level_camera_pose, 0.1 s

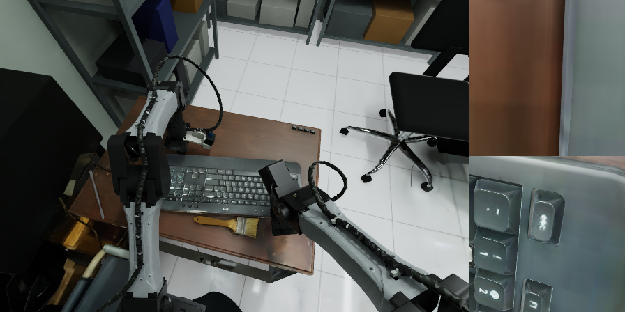R 127 663 210, 6 95 30, 7 30 -95, 93. L -175 691 408, -1 99 -15, -5 -15 -99, 0. Camera 705, 0 87 50, 100 0 0
R532666302506595530507530405093 L456673352499599485495485401000

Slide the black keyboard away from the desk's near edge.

hold
